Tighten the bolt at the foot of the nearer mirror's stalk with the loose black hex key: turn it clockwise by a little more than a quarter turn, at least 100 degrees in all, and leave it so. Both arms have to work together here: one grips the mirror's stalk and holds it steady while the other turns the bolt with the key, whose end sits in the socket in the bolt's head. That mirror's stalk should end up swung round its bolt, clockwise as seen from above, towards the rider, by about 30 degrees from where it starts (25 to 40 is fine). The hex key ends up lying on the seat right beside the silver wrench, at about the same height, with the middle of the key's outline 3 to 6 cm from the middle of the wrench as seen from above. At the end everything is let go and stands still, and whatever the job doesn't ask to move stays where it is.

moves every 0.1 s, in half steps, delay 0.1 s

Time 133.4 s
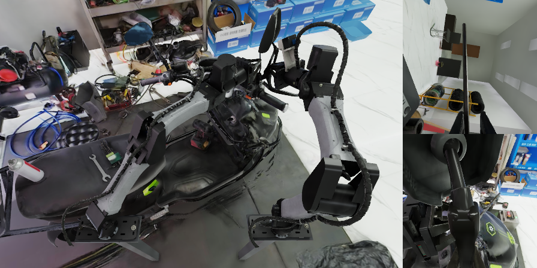C556 R553630403457535583588498547012 L550640419578502562491401514018

R500506502 L510508494505538495500
R500506502 L508510494503532497500
R500506502 L506510493502520499495
R500506502 L503510495500512500495
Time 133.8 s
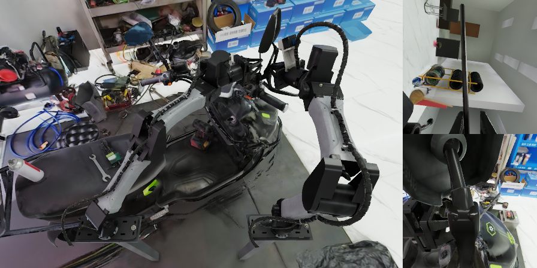C556 R553630403457535583588498547012 L551640419588498547491401514017

R500506502 L503510497500504500492
R500506502 L502506499500502500493
R500506502 L500504500500502500495
R500506502 L500500500500500500495
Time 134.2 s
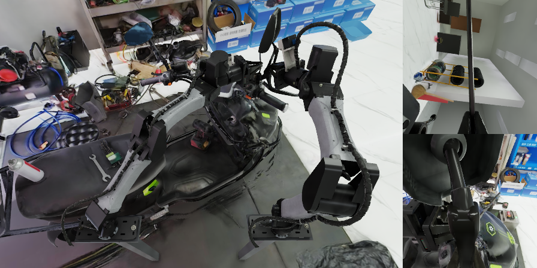C556 R553630403457535583588498547012 L551642418590499544491401515005

R500506502 L500500500502500500495
R500506502
R500506502
R500506502
R500506502 L500500500502500500505
R500506502
R500506502
R500506502
R500506502
R500506502
R500506502
R500506502
R500506502 L500494498502502499490
R500506502 L501488496503504497495
R500506502 L499474496506506493496
R500506502 L497460495509508490496
R500506502 L494444492512508486496
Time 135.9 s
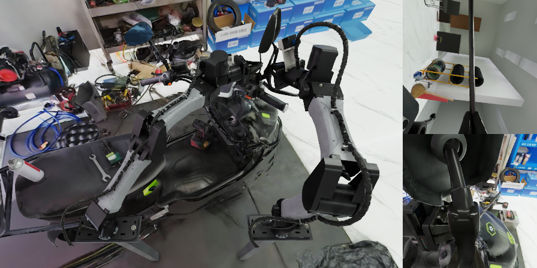C556 R553630403457535583588498547012 L551641418591498542491401515005

R500506502 L489428493513506483496
R500506502 L485412492515504481496
R500506502 L482396489518502478496
R500506502 L478384488521500474496
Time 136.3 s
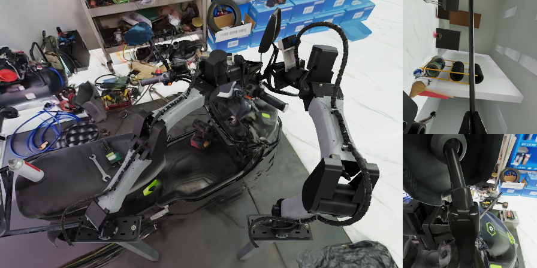C556 R553630403457535583588498547012 L552641418592497540491401514005

R500506502 L474372487521500472496
R500506502 L472366487524498471496
R500506502 L472358487526498469496
R500506502 L472360487526498471496
R500506502 L472360487526498471496
R500506502 L472360487524498471496
R500506502 L472360487524498471496
R500506502 L472360487524498471496
R500506502 L472360487524498471496
R500506502 L472360487524498471496
R500506502 L470360486524498471496
R500506502 L472362487524498471496
R500506502 L468370494523496473496
R500506502 L464376503523492475496
R500506502 L458384512522488477496
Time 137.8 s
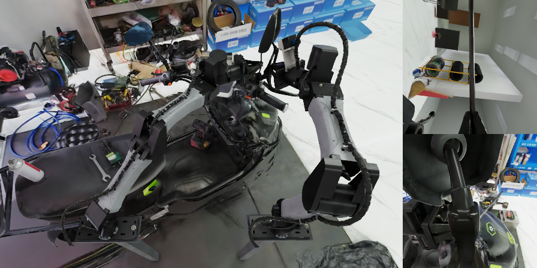C556 R553630403457535583588498547012 L552641418592497540490401514005

R500506502 L453392521522484479496
R500506502 L449406531521480483496
R500506502 L442446551511470490496
R500506502 L440484566500468498496
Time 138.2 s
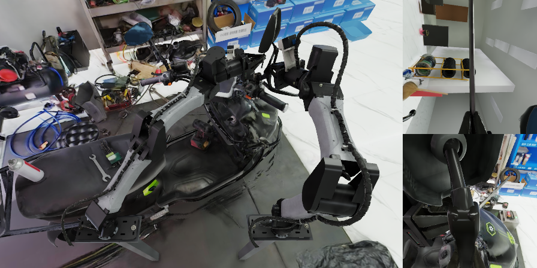C556 R553630403457535583589498547012 L551630415592485536482402504005

R500506502 L443508572495466503496
R500506502 L448516569493468504496
R500506502 L448516567493468504496
R500506502 L451516566493470504496
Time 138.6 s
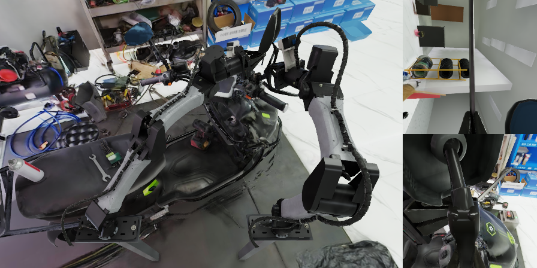C556 R553630403457535583589498547012 L551627415591482536480402502005

R500506502 L451516566493470504496
R500506502 L451516564493470504496
R500506502 L451516564493470504496
R500506502 L451516564493470504496
R500506502 L451516564493470504496
R500506502 L451516564493470504496
R500506502 L453512558495474505496
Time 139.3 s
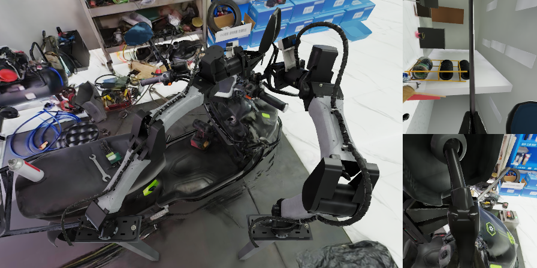C556 R553630403457535583588498547012 L550628416591483538480402502005

R500506502 L456508553495476505496
R500506502 L459508550495476505496
R500506502 L461508548495476503496
R500506502 L461508548495476503496
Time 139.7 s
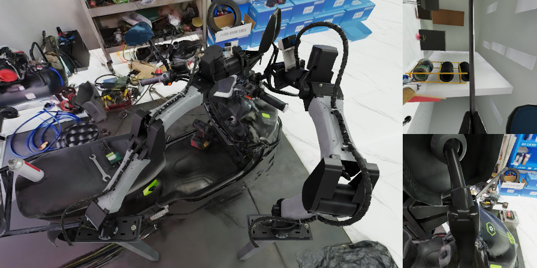C556 R553630403457535583589498547012 L550629417590483539480402502005

R500506502 L461506548495478503496
R500506502 L462504546495478503496
R500506502 L462504546495478503496
R500506502 L462504546495478503496
R500506502 L462504546495478503496
R500506502 L462504546495478503496
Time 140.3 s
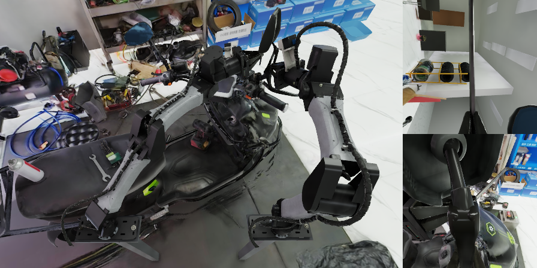C556 R553630403457535583589498547012 L549629418590483540481402502005

R500506502 L465504543495480503496
R500506502 L473506533497484503496
R500506502 L487506517497490503496
R500506502 L498510508497494503496
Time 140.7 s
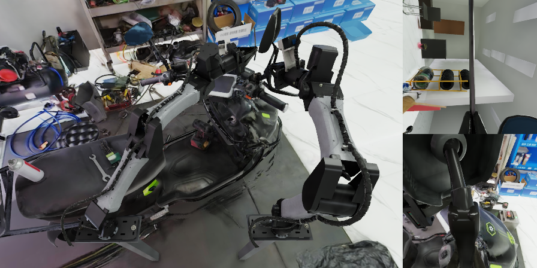C556 R553630403457535583589498547012 L545628423587484547481402501005

R500506502 L501510502
R500506502 L502508500
R500506502 L502508500
R500506502 L502506500
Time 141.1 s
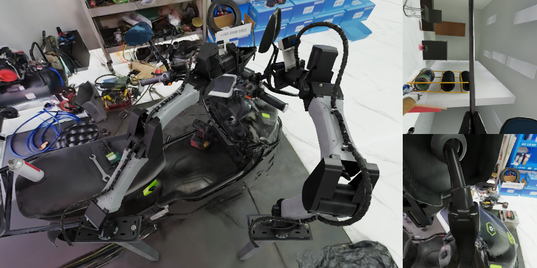C556 R553630403457535583589498547012 L544629423587485548482402501005

R500506502 L502504500
R500506502 L504504501
R500506502 L482504491
R500506502 L461502484
R500506502 L416496467
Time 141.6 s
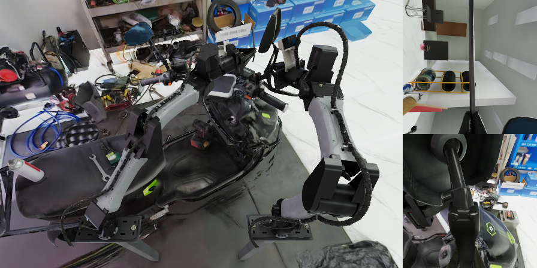C556 R553630403457535583589498547012 L543631423587488548484401504005

R500506502 L379472456508498492496
R500506502 L351466446504496509496
R500506502 L343460442500494525496
R496506501499510504490 L347472437494492542496
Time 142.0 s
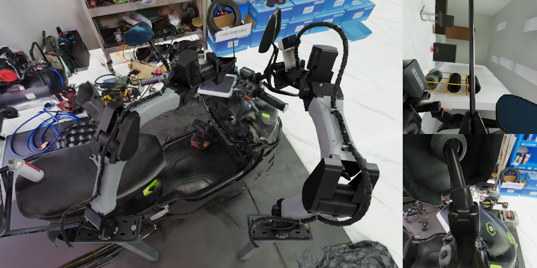C556 R553630403457535583589498547012 L523633416585496552490401509005

R494506500500518502490 L351504434487492552496
R488506497500532500490 L357552436476492562496
R486506497500542498490 L356596441465492567496
R484506496500548498490 L355622443457492572496
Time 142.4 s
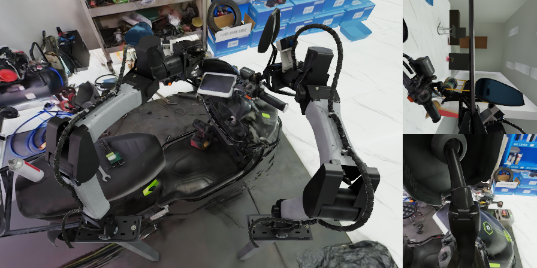C556 R552630402465535587592497538012 L496621405580511559509401507005

R484506498501550496490 L352628439455492571496
R482506498501550496490 L350626432456492569496
R484506500501550496490 L348620425458492568496
R484506500503546497490 L346618425460492568496
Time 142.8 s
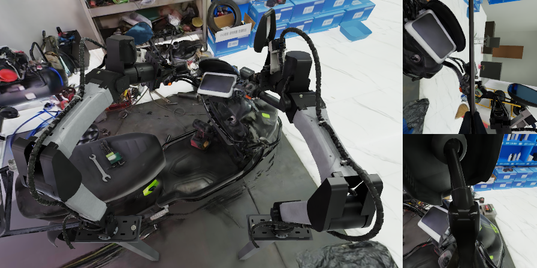C556 R549630402489534593599493514012 L471630397567542561537410522005

R485506501503542497490 L344618422460492568496
R489506501503532497490 L344624422458492568496
R492506500500524498490 L345626420458490568496
R496506501500514500490 L347628419459490566496
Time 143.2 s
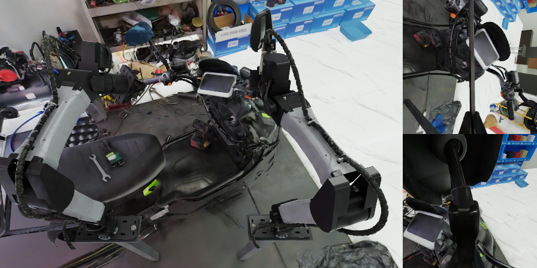C556 R547630401509532594599490494012 L447641388546567558559428536005

R498506501498508500490 L349626419459490566496
R498506501 L350624422461492567496
R498506501 L354624425463492567496
R498504500498502501520 L358630425463490567496
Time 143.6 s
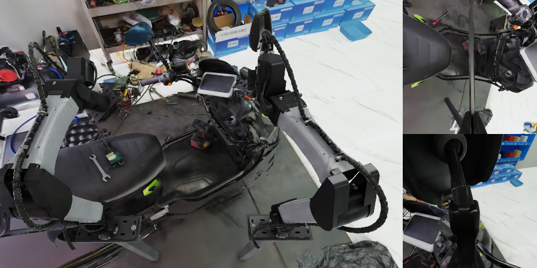C556 R546630401512532594599489491012 L424656377519585549574454550005

R500504500498502501520 L361630428465490567496
R500504500498502500535 L366630436467490568496
R504500499497502495520 L368628442471488569496
R507494489500502494511 L377632449476490564496
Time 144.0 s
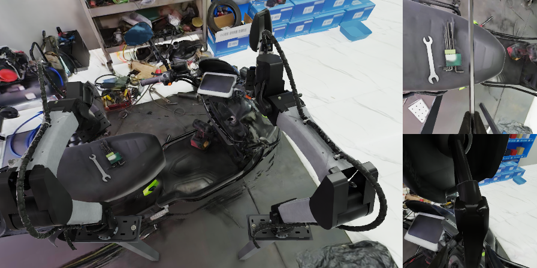C556 R545631402511533594599493491044 L404677365490593534580487559005

R505492481498502493500 L384634455479490559496
R505486464500502492500 L398632462487492542496
R505478448500504492500 L410630471495496528496
R508468434502504492500 L429622478498498518496
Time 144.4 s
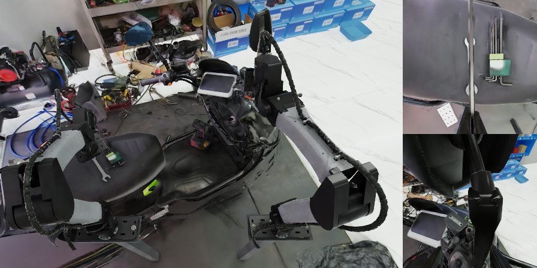C556 R543632400509534594600493493049 L389699355467591524577511563005

R513464429502508492500 L446610486501502513496
R517472430500508492500 L461588499502504509496
R518484434497510489500 L469576501502502507496
R520492443495510488500 L481556503
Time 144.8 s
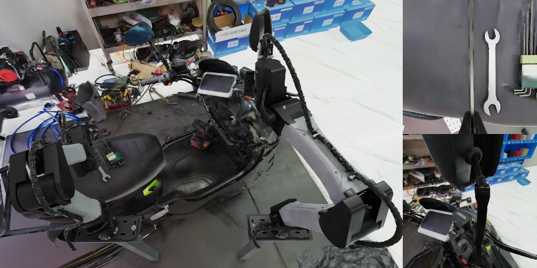C556 R541625391507531595600495495049 L381715351463590523576515563005

R522494452495510488500 L490544500
R526496463497510489500 L497530495
R526496471499510489500 L500524492
R524496479499510489500 L502524484492500498496
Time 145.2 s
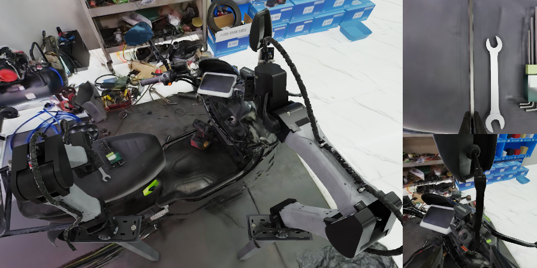C556 R540625385507533594600495494049 L379719353461588527576514563004

R522496485499508489500 L505528481488500497496
R522496487499508489500 L506528477486498497496
R521494489500508490500 L506528477486498497496
R521492489500508490500 L506528477486498497496
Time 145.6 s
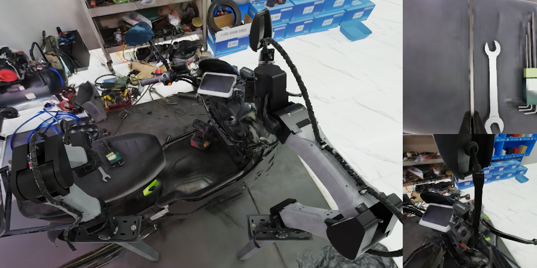C556 R541625384508534594600494493049 L379719354460587529577514563004

R521492491502508490500 L506528477486498497496
R521492491502506490500 L506528477486498497496
R521492491502506490500 L506528477486498497496
R519492490502506490500 L506528477486498497496
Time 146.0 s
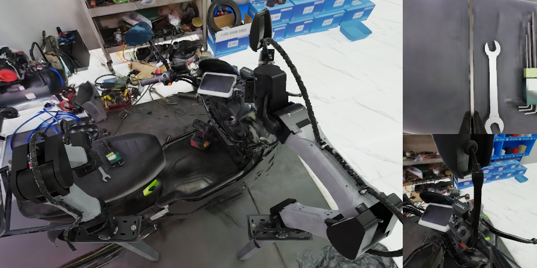C556 R541625384509534594600494493049 L379719353460587529577514563004

R519490490502506490500 L505522479488498497496
R521488491502506490500 L504512484492498498496
R521488491502506490500 L503506488
R519488490502506490500 L501506488
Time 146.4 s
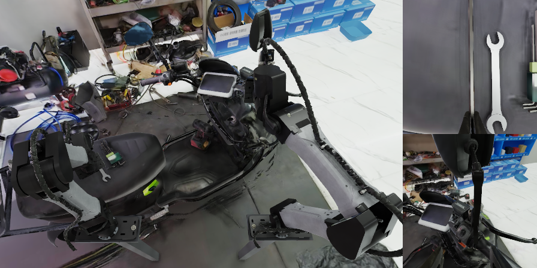C556 R541625384509534594600494493049 L379721352462589526577515562004

R519488490502506490500 L501506488
R519488490502506490500 L503506488
R521488491502506490500 L503506488
R521488491502506490500 L501506488
R519490490502506492500 L500506490
R516492492502506492500 L500506490
R516492494502504492500 L502506490
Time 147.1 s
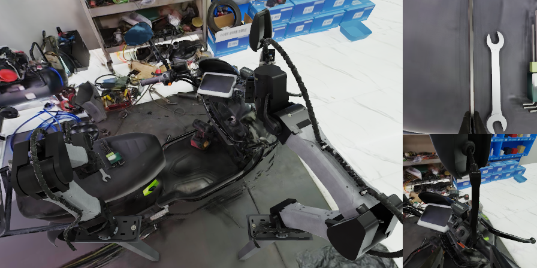C556 R541625384509534594599494492049 L379721352462589526577515562004

R514492493500504492500 L500504490
R514492493500504492500 L500504490
R514494493500504492500 L500504490
R514492493502504492500 L502504490
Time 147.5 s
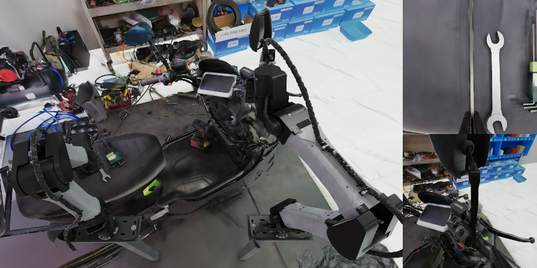C556 R542625384510534594599493492049 L379721352462589526577515562004

R514492493502504492500 L500504490
R514492493502504492500 L500508494496498499508
R514492493502504492500 L500512498
R514492493502504492500 L500518500
R514492493502504492500 L499518504
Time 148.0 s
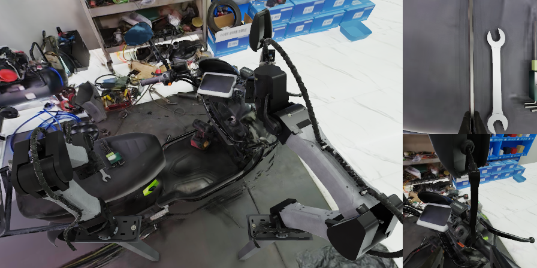C556 R542625384510534594599493492049 L380723351462589524577516562005

R512492495502502492500 L496512507
R507496496500502494500 L495510511
R504502499 L495510511
R502504500 L498510510
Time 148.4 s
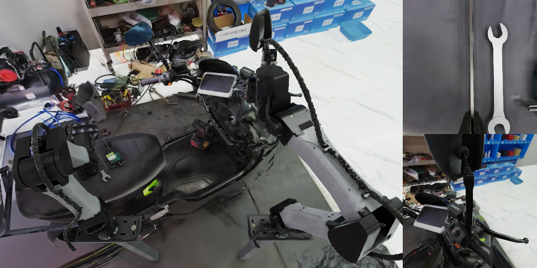C556 R543624383512532594599491490049 L380725351463590523577516562005

L498510510
L498512510
L498512508
L498512508
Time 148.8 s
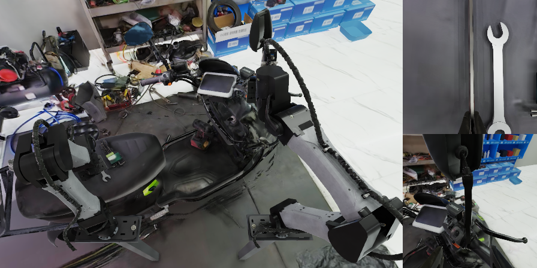C556 R543624383512532594599491490049 L379728352463590523577516562005

L499512506
L499512504
L499514504
L500516502501500502508
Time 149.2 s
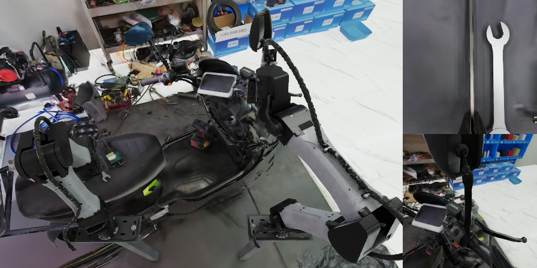C556 R543624383513533594599490490049 L379729353462590524577516562005

L500516498
L501516494
L504516493
L504518493
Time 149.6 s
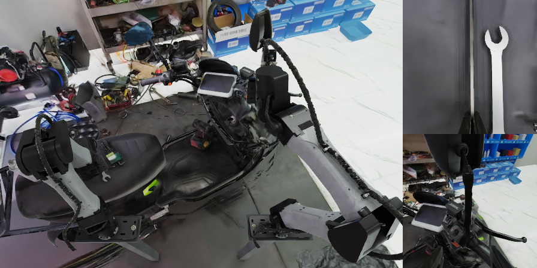C556 R543624383513533594599490490049 L379731354461589526577515562005

L504520491
L505524487494500499500
L506524485492500498500
L508526485492500498500
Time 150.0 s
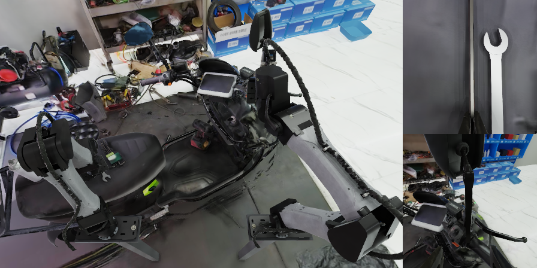C556 R543624383513533593599490490049 L378733355461588527577515562005

L508526483492500498500
L509528482492500498500
L509528482490500498500
L507532479490500498500
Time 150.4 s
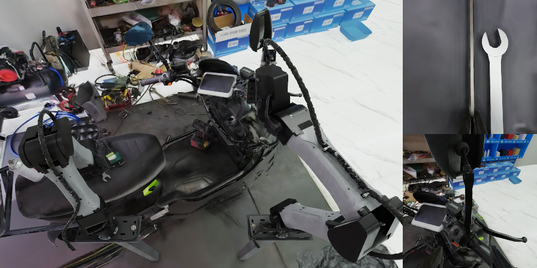C556 R543624383513533593599490490049 L378734356460587529577514562005

L500500500500500500500
L500500500500500500500
L501502494
L501502494
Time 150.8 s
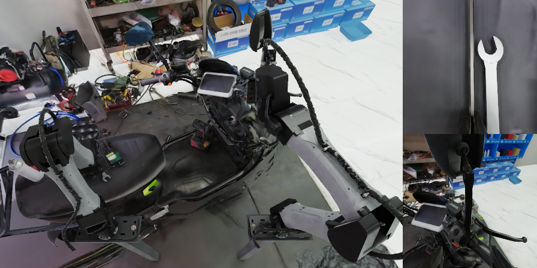C556 R543624383513533593599490490049 L378734357460586531577514562005

L504500491
L507500487
L510500484
L513502481
L513502483
L510502484
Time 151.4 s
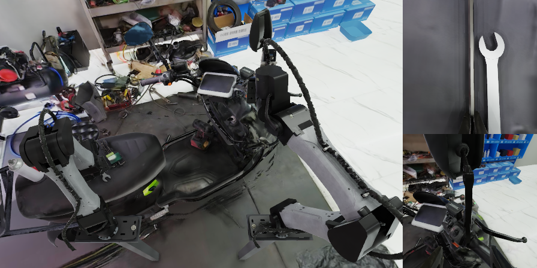C556 R543624383513533594599490490049 L378734356460586531577513562005

L508502485
L508502485
L507502487
L507502487
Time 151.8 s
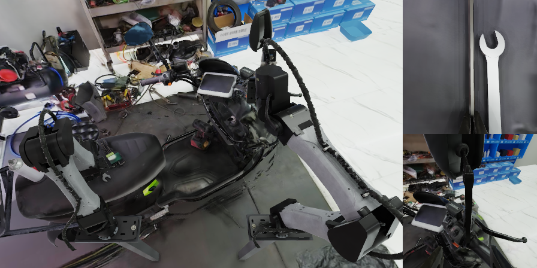C556 R543624383513533594599490490049 L378734356460586532577513562005

L507502487
L507502487
L507502487
L507502487
L507502489
L504502493
L501502494
hold
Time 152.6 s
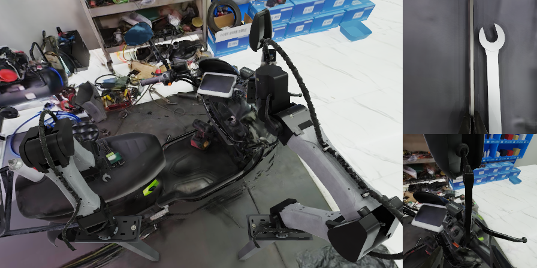C556 R543624383513533594599490490049 L379734355460587530577514562005

hold
hold
L500504498500498500514
L501506496
L499506496498498500505
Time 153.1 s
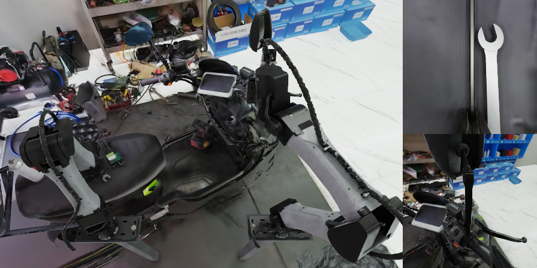C556 R543624383513533594599490490049 L380734355460587531577513562014

L497506495
L497506495
L497506497
L499506498
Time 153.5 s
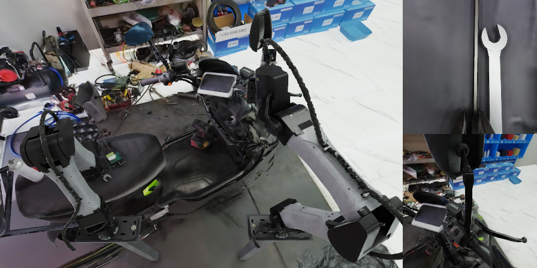C556 R543624383513533594599490490049 L380734355460586531577514562016

L499506498
L499486496
L499464496
L503428486
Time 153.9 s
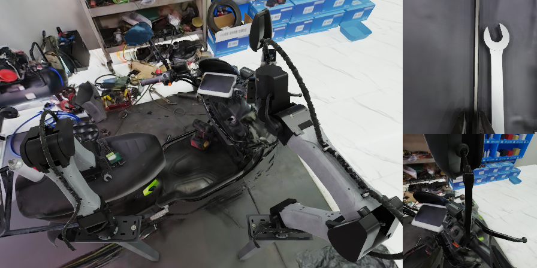C556 R543624383513533594599490490049 L380734354460587530577514562016

L504396484
L513392466
L522404446
L527434434488500497500
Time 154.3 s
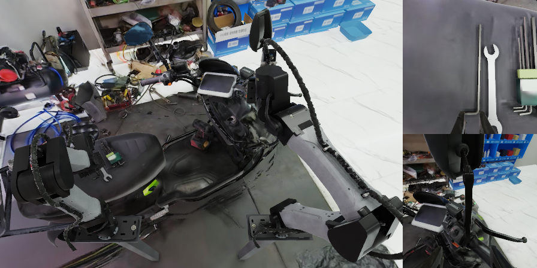C556 R543624383513533594599490490049 L380716354458584535577512563016

L527454433487500495500
L524478444487500495500
L519488457489500495500
L512498476490502498500
